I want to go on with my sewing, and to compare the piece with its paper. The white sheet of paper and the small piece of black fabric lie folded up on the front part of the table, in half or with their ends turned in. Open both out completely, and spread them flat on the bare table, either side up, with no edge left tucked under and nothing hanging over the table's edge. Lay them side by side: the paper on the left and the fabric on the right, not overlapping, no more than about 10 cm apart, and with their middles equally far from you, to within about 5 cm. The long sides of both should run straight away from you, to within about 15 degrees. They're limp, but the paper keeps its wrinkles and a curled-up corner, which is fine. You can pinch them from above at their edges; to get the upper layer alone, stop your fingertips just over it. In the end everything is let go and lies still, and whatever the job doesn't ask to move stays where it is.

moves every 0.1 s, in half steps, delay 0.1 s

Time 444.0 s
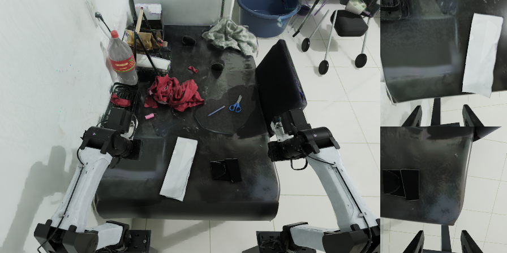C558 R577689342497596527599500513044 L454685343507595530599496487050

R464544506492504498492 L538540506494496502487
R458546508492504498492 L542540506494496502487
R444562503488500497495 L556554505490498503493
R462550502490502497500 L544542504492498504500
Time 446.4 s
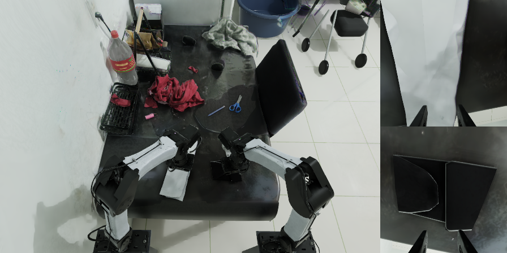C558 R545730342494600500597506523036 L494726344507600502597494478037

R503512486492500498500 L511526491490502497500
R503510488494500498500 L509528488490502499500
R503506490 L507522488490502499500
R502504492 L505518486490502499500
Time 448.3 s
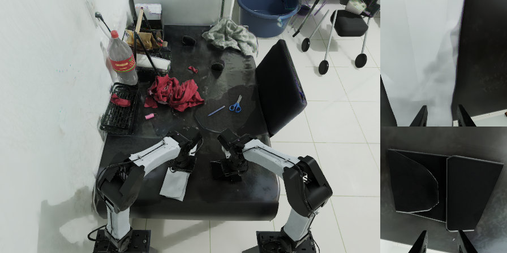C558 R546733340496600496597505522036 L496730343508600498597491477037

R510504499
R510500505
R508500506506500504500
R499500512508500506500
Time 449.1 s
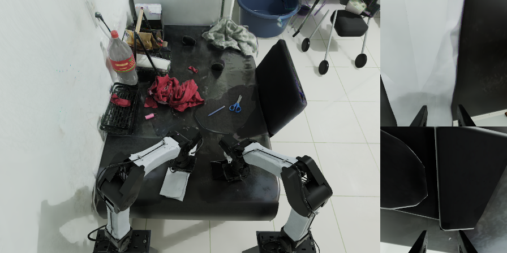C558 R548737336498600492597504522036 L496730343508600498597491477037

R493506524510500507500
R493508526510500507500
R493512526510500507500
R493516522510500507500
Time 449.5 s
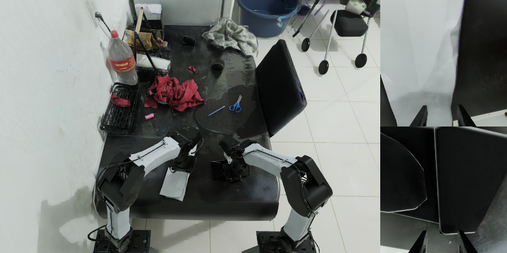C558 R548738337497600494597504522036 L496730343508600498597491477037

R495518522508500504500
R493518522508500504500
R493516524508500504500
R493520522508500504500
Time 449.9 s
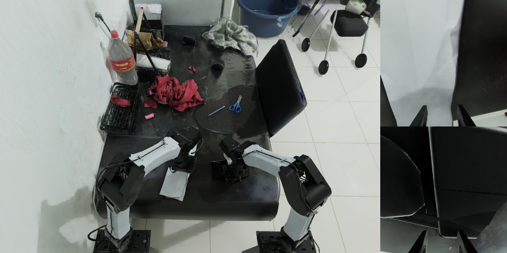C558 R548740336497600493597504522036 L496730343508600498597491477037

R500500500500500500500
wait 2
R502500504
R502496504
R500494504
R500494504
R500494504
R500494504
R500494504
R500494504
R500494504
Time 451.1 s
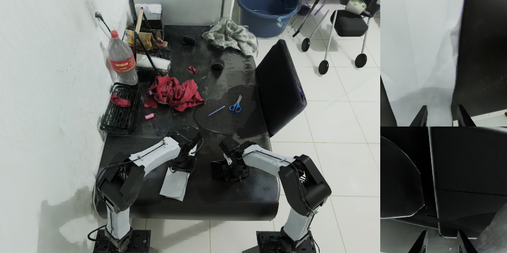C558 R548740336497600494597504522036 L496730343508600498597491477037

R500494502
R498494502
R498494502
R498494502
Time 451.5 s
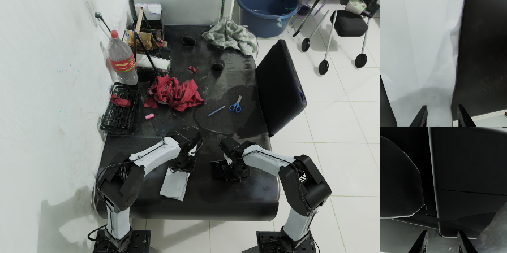C558 R548740336497600493597504522036 L496730343508600498597491477037

R500496502
R498496504
R498496502
R498496502
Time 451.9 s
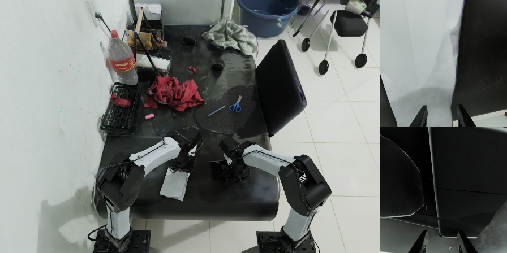C558 R548740336498600493597504522036 L496730343508600498597491477037

R498498504
R500498504
R498498504
R498498502
R498498502
hold
R498498504
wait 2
L504502498
L508504496
L512508495
L514510495
L514512497
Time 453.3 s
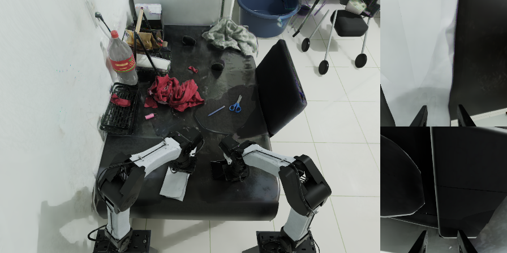C558 R548740337497600493597504522036 L497730342508600498597491475037

L514514499
L512520503
L508526504
L506530506
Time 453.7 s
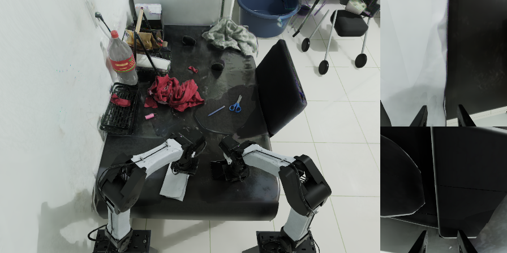C558 R548739337497600493597504522036 L498731341508600497596492475037

L506532508
L506536506
L504536504
L504538504
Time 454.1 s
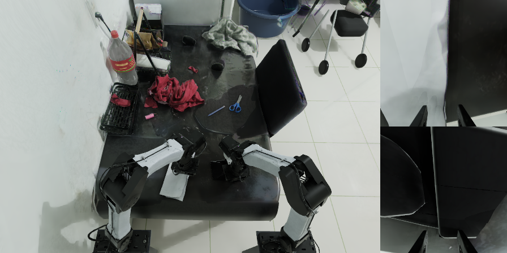C558 R548739337497600493597504522036 L498732341508600497597492475037

L504538504
L504536506
L504538504
L504538504
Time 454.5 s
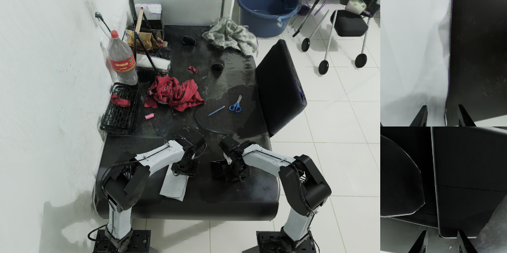C558 R548739337497600493597504522036 L498735341508600497597492475037

L504538504
L504538504
L504540504
L500500500500500500500
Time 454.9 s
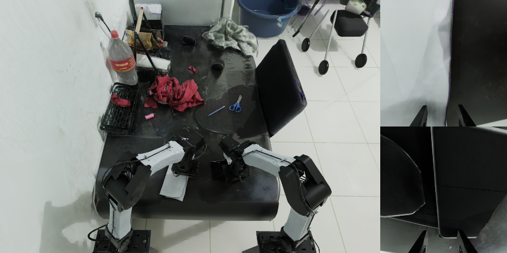C558 R548739337497600493597504522036 L498736341508600497597492475037

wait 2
L502502502
L502498502
L502494502
L502494502
L502494502
L502494502
L502494502
L502496502
L502496502
L502496502
L502496502
L502496502
hold
R500500500500500500464 L500498502500500500463
R500500500500500500464 L500498500500500500463
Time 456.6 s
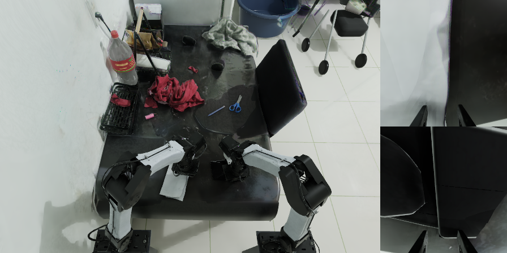C558 R548739337497600493597504522015 L499736342508600497597492475015

R500500500500500500485 L500498500500500500485
R500500500500500500492 L500500498500500500492
R500500500500500500492 L500500500500500500492
R500500500500500500492 L498500500500500500492
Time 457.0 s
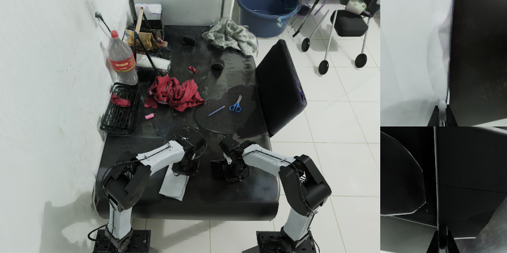C558 R548739337497600493597504522009 L499735342508600497597491475009

hold
hold
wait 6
R508476500506500494492 L496474500
R516454499513500489492 L492448502
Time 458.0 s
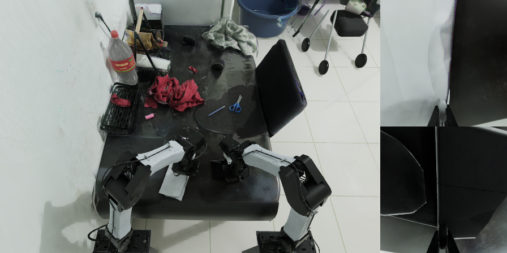C558 R548739337497600494597504522009 L499735341508600497597492475009

R518426501522508491492 L480414509502498498492
R524410497528516491492 L469390514502496498492
R516406493522522493492 L445390521500492500492
R513414489515526491492 L422402528498490502492
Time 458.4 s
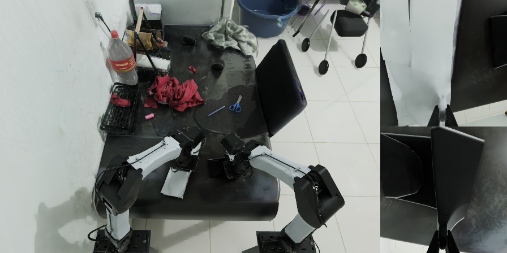C558 R547723339494599512599504516009 L495718345511599501597490478009

R503428488505520488492 L409434525494488504492
R497438488499514488492 L407456521494488504492
R501450486495510488492 L421472516494490504492
R499454486493506488492 L425482516496490502492
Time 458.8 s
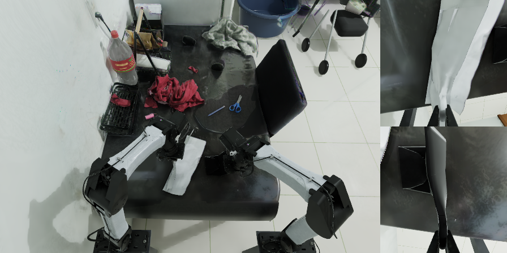C558 R543710340493598516599505510009 L481711349509600499599491488009

R497458484493504486492 L423490518498488500492
R495464484491504485492 L425494518500488500492
R491470485491504483492 L423510512500490500492
R491474487489504481492 L422530504498492500492
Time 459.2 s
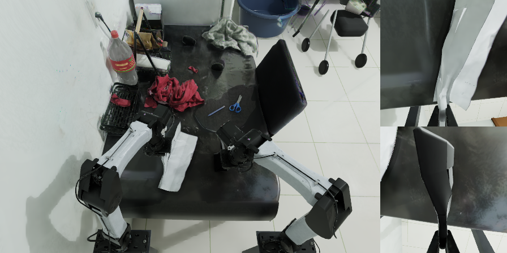C558 R539701340492598517599506510009 L470710353509600501600491495009

R493478488489502481492 L428538502496494500492
R493476490489502483492 L433546511501496490492
R493474488489504481492 L439552517505500480492
R499486488489504481492 L457546516507502478492
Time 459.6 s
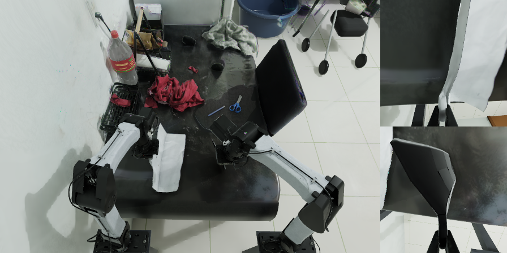C558 R535692340492598517599506510009 L457716351509600497600491502009

R507504488491502481492 L471546518510504464492
R519522487489502481492 L485544521510508454492
R519526491491502481492 L495534520510508460492
R514524495493502484492 L497532522512506461492
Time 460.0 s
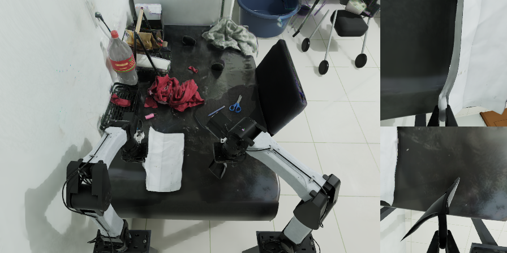C558 R534690339494599515599505509009 L449722351523597497597477505009

R512524497493502486492 L507536518510508460492
R512524499495502486492 L505542512506508460492
R508520498495500488492 L503538514504506466492
R506512498496500492492 L507540512503506472492
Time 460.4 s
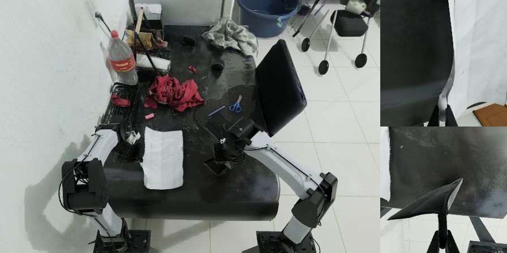C558 R535692339498599513600501509009 L447725352536593500593464502009

R504504496 L512538509503506474492
L510538507501504476492
L506540506501502476492
L506540506501502478492
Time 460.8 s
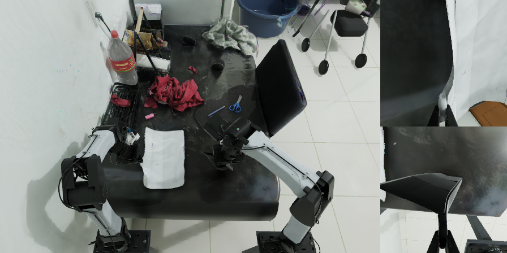C558 R535693339501599512600498509009 L447727353543590500590457500009

L506538504501502478492
L508530504501502482492
L510526505501502486492
L510522503501502488492
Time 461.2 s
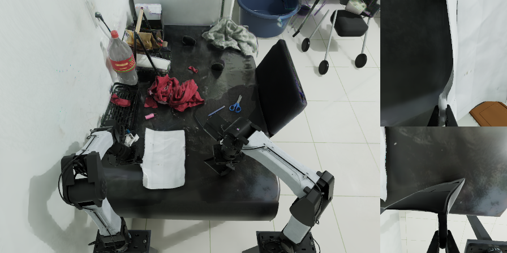C558 R535693339501599512600498509009 L447729353547588500588453500009

L510522503501502488492
L508524502499500490492
L508524502499500490492
L506520500498500492492
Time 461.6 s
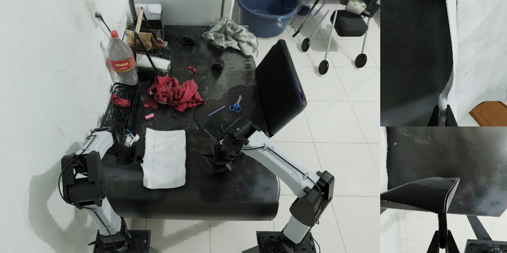C558 R535693339500599512600498509009 L448731353549587500587451500009

L504510502
L502502502
hold
hold
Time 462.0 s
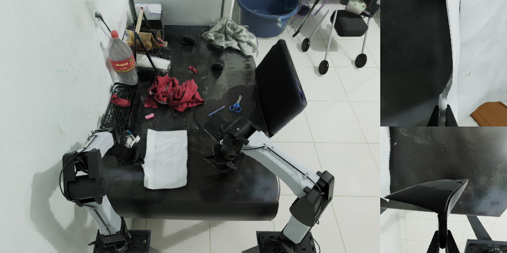C558 R535693339500599512600498509009 L448732353552586500586448499009

hold
hold
hold
hold
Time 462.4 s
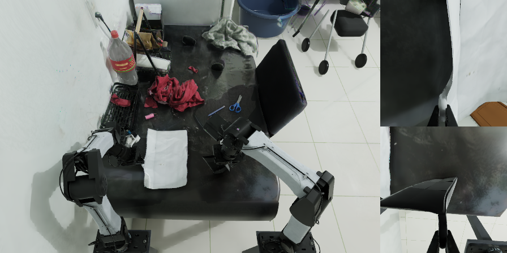C558 R535693339500599512600498509009 L448732353552586500586448499009

hold
hold
hold
hold
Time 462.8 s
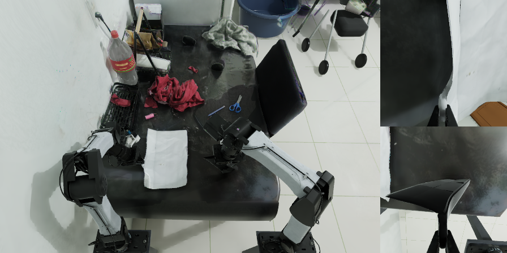C558 R535693339500599512600498509009 L448732353552586500586448499009

hold
hold
hold
hold
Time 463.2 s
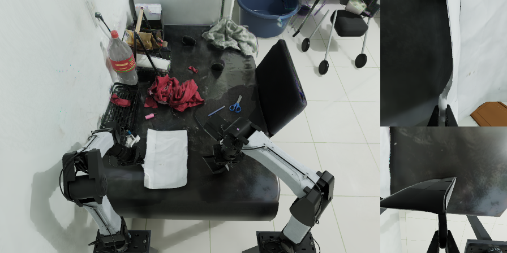C558 R535693339500599512600498509009 L448732353552586500586448499009

hold
hold
hold
hold
